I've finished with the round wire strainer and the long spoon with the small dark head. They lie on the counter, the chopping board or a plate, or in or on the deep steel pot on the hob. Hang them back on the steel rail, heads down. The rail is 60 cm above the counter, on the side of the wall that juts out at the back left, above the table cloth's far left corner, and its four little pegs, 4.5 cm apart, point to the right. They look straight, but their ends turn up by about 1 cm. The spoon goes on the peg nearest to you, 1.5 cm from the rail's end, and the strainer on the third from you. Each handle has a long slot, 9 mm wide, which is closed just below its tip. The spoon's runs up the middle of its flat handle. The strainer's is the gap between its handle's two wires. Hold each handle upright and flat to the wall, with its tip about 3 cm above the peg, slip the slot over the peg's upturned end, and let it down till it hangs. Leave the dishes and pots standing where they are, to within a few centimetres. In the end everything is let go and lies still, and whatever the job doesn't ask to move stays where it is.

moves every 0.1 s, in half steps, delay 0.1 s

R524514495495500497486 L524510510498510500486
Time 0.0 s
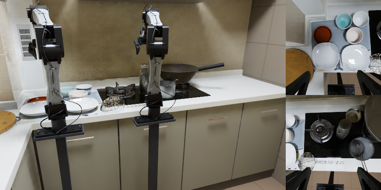C518 R503539573483586547595502531093 L373540529485588544595501531092

R546526490491502496486 L549518520494520499486
R566536483485502494480 L568526527492528500479
R567538479485496494486 L574526528494530501485
R558534481487492495493 L566526524493528502493
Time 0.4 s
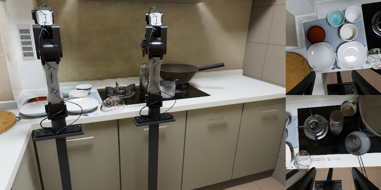C518 R512544571488590542597501526069 L382544533492590543598500519069

R556536482486490497485 L567524522493526502485
R558538481486490497486 L569526523493528502486
R558538481486490497493 L569528523493528502493
R557538479486490497489 L569530521493528502486
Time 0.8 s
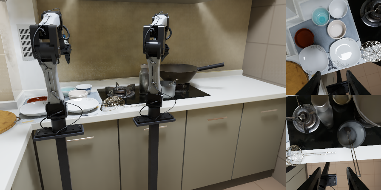C518 R524550568491593535597500524052 L394548536499592539600501501051

R558538479488490497489 L573530522493528502486
R558538479488490499495 L573530522493528502493
R558538479488490499500 L573532524493528502500
R556536481488490499500 L573532522495528503500
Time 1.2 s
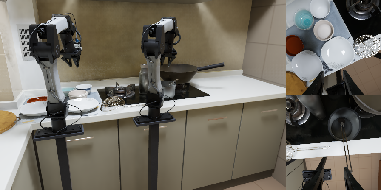C518 R536557564494596526597500523041 L409554540506594534598501481038

R557538479488490499500 L575532522495528503500
R538526487492490498500 L550522514496518501500
R531528491494492499500 L550522514496518501500
R530530493497492497500 L560526516498522501500
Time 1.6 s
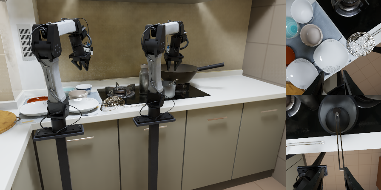C518 R543562561493598521597502524041 L418558542509595531595501469038

R537540490494494499500 L576532518495528503500
R527530492494494499500 L553526513495520503500
R517524498496494499500 L553526513496520501500
R510522502 L562524517500524502500
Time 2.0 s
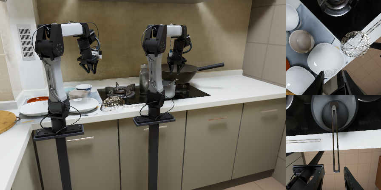C518 R547567560493598518597502525041 L428563544512596526590501457038

R508526502 L578530517498530501500
R506520499 L559522512498524501500
R505510497 L558518514500524500500
R506502499 L568514518502528499500
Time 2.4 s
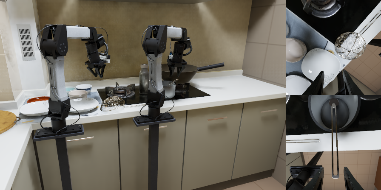C518 R548571560493598517596502526041 L438569545513597521585500447038

R506500499 L584520520502532500500
R506500501 L566510518502526499500
R506500501 L568506518505526497500
L573506522505528495500
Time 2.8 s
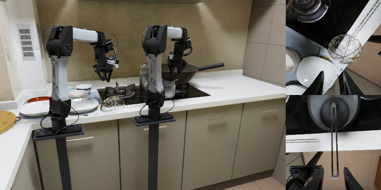C518 R548571560493598517596502527041 L448575546513598516578500437038

L589514523505532495500
L568510518503526497500
L568510516503526495500
L576508518505528495500
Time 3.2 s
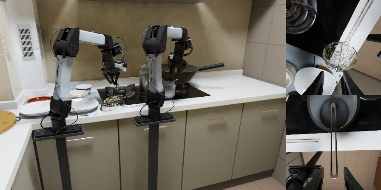C518 R549571560493598517596502527041 L458580548514598513569500428038

L592516518505534495500
L573510513503528495500
L570512515503526495500
L578510519506528493500
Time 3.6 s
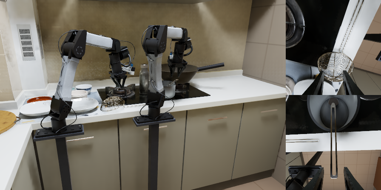C518 R549571560493598517596502527041 L468585549515598510560499420038

L592518518506534493500
L574514509504528493500
L571516511504528493500
L577516512504528491500
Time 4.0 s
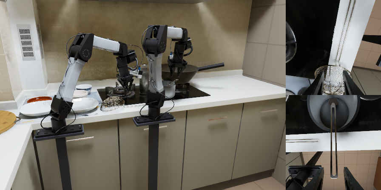C518 R549571560493598517596502527041 L478590550516598508549499413038

L589522513504532491500
L571518505504526493500
L561518504504522493500
L555514509504520491500
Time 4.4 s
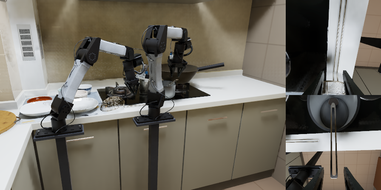C518 R549571560493598517596502527041 L488596551518598506539499408038

L555516509504518491500
L550518506504518493500
L546512505504516493500
L540500505504514493500
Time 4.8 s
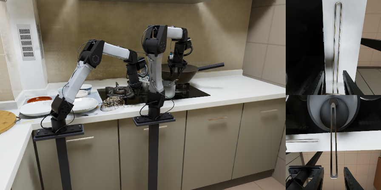C518 R549571560493598517596502527041 L493601551519598505533499406038

L534498506504510493500
L529500507504510493500
L530506505504508493500
L530508505502508492500
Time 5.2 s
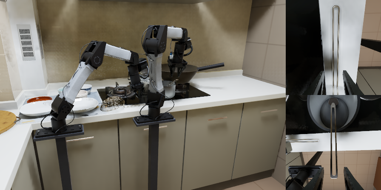C518 R549571560493598517596502527041 L495602551520598506531499405038

L526512502501508494500
L525510500501508496500
L523506499501508496500
L520502501501508496500
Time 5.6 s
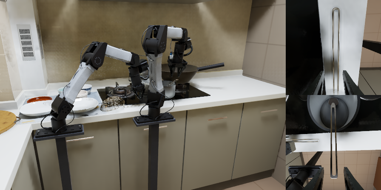C518 R549571560493598517596502527041 L496604552520598506530499405038

L518496502501506494500
L518494502501506494500
L518494502501506494500
L518494502501506494500
L518494504501506494500
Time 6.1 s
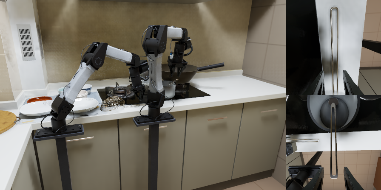C518 R549571560493598517596502527041 L497605551520598505529499404038

L514496503501504496500
L508496502
L504498501
hold
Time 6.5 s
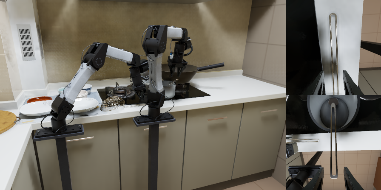C518 R549571560493598517596502527041 L499604552522597505527499404038

hold
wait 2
R500512500 L502512499
R500524502 L506524499500498498500
R496538499 L507536498
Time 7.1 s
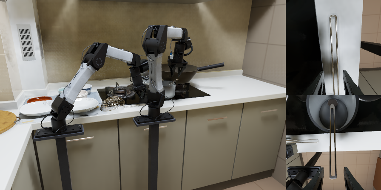C518 R549571561494598519596500527041 L500604553524597506527500404038

R491542494 L498546489
R491538494 L492554484492494506500
R490526491 L490546483492494506500
R489524493 L489538485494494507500
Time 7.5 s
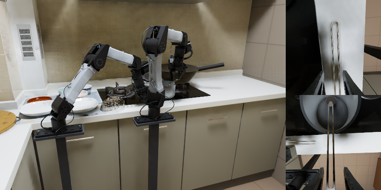C518 R550577561494598518596501527041 L502608554526596508526501404038

R491522496 L489532487495494505500
R491522496 L488534489495494505500
R489518495499498504500 L484538488494496507500
R489516493 L486540488492496506500
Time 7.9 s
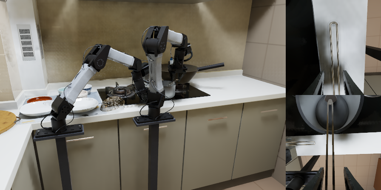C518 R550580561494598518596501527041 L503610553527596509527501404038

R489512495 L487538487492496506500
R489510495 L486534488494496507500
R489508495 L486526488495496505500
R489508495 L485522486495496505500
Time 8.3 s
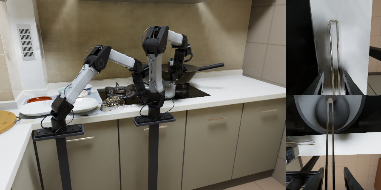C518 R550580561494598518596501527041 L503612554526596508527501404038

R489506495500498502460 L485522486494496507462
R489506495500498502460 L485520486494496507462
R490504498500498502484 L484520488494496507485
R493502496500500502484 L486520488495496505484
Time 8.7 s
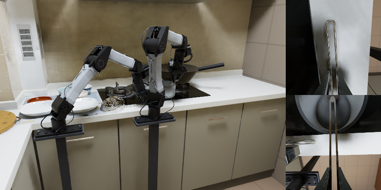C518 R549581561493598518596502527017 L503612554526596508527501404016

R495502497500500502484 L486518488495496505484
R495502497 L486518488494496507490
R496502499 L486518488494496507490
L486518488494496507490
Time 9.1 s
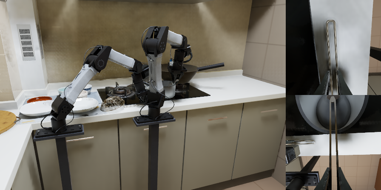C518 R549581561493598518596501527017 L503613554527596508527501404016

L488518489495496505490
L488518491495496505490
L488518491495496505490
L488518489495496505490
L488518489495496505490
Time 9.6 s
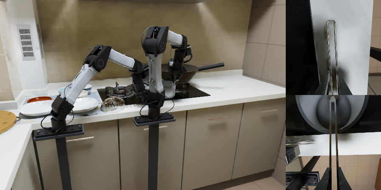C518 R549581561493598518596502527017 L503613554527596509527501404016

L488518489494498507490
L488516491494498507490
L488516491494498507490
L488516491494498507490
L490516491495498505490
L490516491495498505490
L488516491494498507514
L488516491494498507512
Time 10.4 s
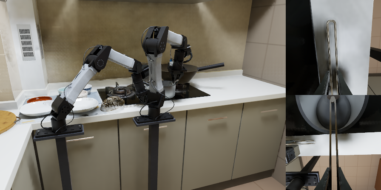C518 R549581561493598518596502527017 L503613553527596509528501404017

L490516491495498505510
L494512501
L494512501
L494512499
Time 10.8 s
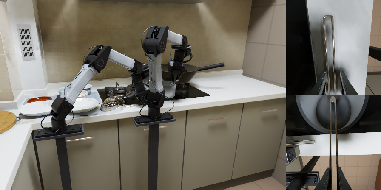C518 R549581561493598518596502527017 L503613552525596507529499404027

L493506502498500508500
L491500504497500514500
L494502507496498516500
L503508513501498515500
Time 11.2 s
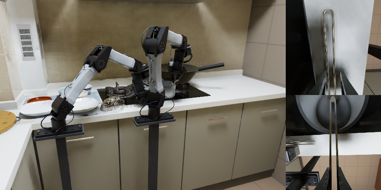C518 R549581561493598518596502527017 L501613551521598504529498404027

L505508514502498511500
L503508515503500505500
L503508513
L501508513
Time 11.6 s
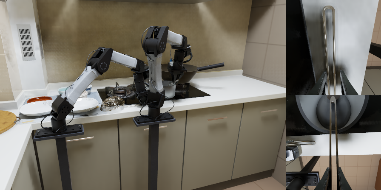C518 R549581561493598518596502527017 L501613551517599503530498405027

L502508511
L501508513
L502508511
L502508511
L500508508
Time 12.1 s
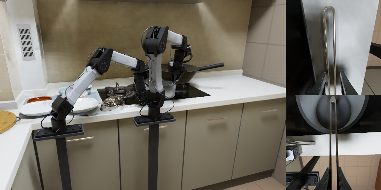C518 R549581561493598518596502527017 L501613551516599503530498405027

L500508508
L500508508
L500508508
L500508508
L501508504
L500508502
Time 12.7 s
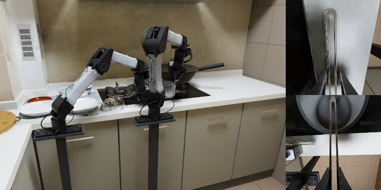C518 R549581561493598518596502527017 L502613552517599503530498405027

L498508500
L498506500
L498508500
L498508500
L498508500
L498506500
L498506500
L498508500
L498506501500500502494
L498506501500500502494
L498506501500500502493
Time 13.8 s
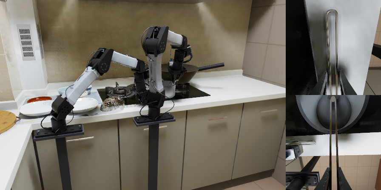C518 R549581561493598518596502527017 L502613552516599504530499405024

L499504498
L499504496
L497504495
L497504497
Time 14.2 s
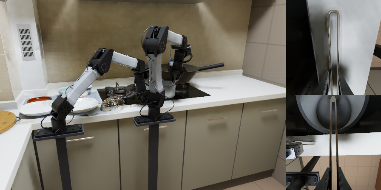C518 R549581561493598518596502527017 L502613553516599505530500405019

L497504497
L497504495
L499504496498502501494
L499504496498502501494
L497504495
L497504495
L497504495
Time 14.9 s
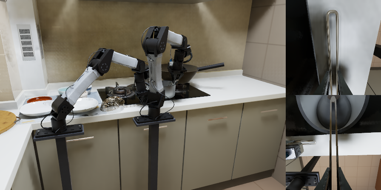C518 R549581561493598518596502527017 L502613553516599505530500405017

L497504495498500501490
L497504495
L497504495
L497504497
L497504497
L497504497
L497504495
L497504495
L497504495
L497504495
L497504495
L497504495
L497504495
L497504495
L497504495
L497504495
L497504495
L497504495
L497504497
L497504497
L497504495
L497504495
L497504495
L497494497499500498490
L499484498501500494490
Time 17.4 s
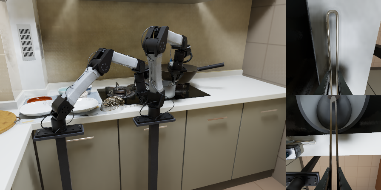C518 R549581561493598518596502527017 L502613553516599505530500405017

L499468498503500486490
L499450498505500481490
L500426498507500473490
L502400499508500465490
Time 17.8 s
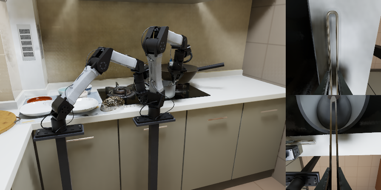C518 R549581561493598518596502527017 L502613553519598507530502405017

L500368502511498455490
L501338506515496446490
L504350507513498454490
L500346508514496452490
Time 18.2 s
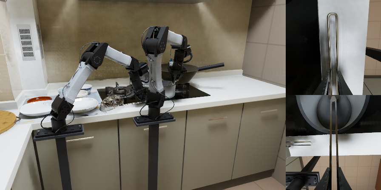C518 R549581561493598518596502527017 L501607554532594511532501405017

L492344508516494450490
L479332509519488445490
L484354508515490454490
L483356504516492452490
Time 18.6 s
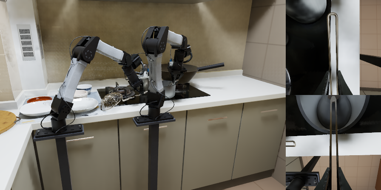C518 R549581561493598518596502527017 L499594557548586520536501407017

L474358498517490453490
L462346497521486447490
L454342495522484444490
L451348488524484444490
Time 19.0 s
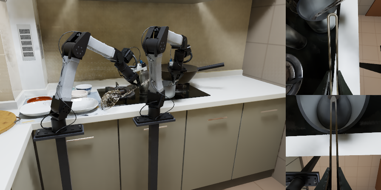C518 R549581561493598518596502527017 L494583559560573531543503410017

L449358480523486446490
L447366473523486448490
L444374466523486448490
L441382461522486450490
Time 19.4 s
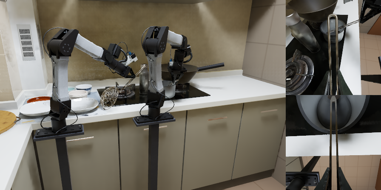C518 R549581561493598518596502527017 L486570560571553547553504415017

L439392455524484452490
L438402450524484452490
L437410446525482455490
L434422449524480459490
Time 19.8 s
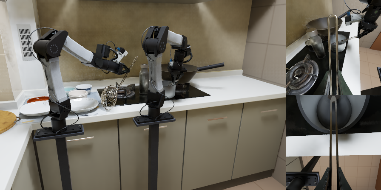C518 R549581561493598518596502527017 L478560556575529559561504421017

L448438461518482469490
L453450466514484475490
L457454467514486477490
L459458464513488479490
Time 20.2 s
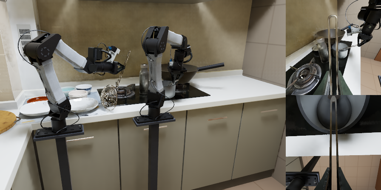C518 R549581561493598518596502527017 L471554551573510568568503427017

L465462465511490480490
L472466471510492484490
L474468473508492485490
L476470472508494485490
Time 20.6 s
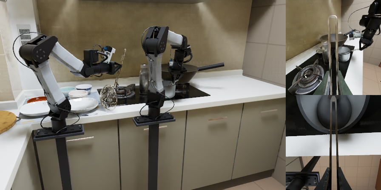C518 R549581561493598518596502527017 L468552549569503572572502430017

L477472468510496486490
L479474466510496486490
L481474469507498487490
L486478472504498491490
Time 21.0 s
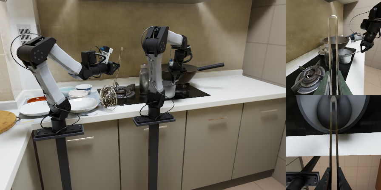C518 R549581561493598518596502527017 L465551547567498574574502433017

L489478477504500493490
L491478477504502493490
L493478478504502493490
L493478478504502493490
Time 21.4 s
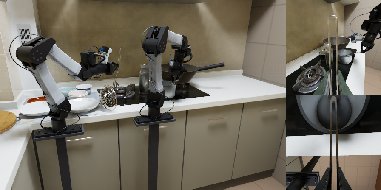C518 R549581561493598518596502527017 L465551547566497575575502434017

L493478478504502493490
L494480482504502493490
L497480487503502495490
L498480491
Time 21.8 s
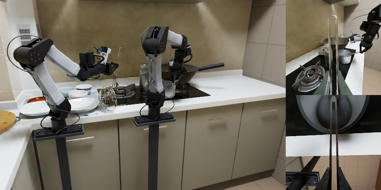C518 R549581561493598518596502527017 L464551545566496575575500434017

L499480496
L499482498505500497490
L500484500
L500486500
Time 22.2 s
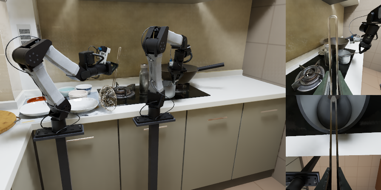C518 R549581561493598518596502527017 L464550544566496575575499433017

L500488500
L500488500
L500490500
L502492500
L501492502
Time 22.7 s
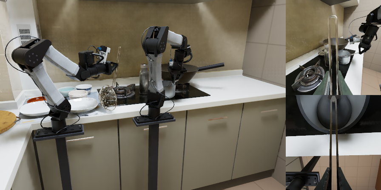C518 R549581561493598518596502527017 L464550544567495574575499433017

L501494502
L500494502
L500494502
L500494502
L500496502
L500494502
L500494502
L500494502
hold
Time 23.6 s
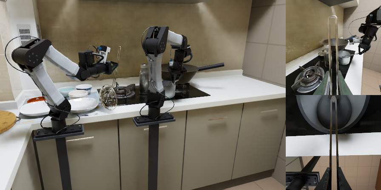C518 R549581561493598518596502527017 L464549544567495574574500433017

hold
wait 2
R501486494 L499484506507500496490
R502472490 L498468510513500489490
R506448483504500499490 L492446517520494484490
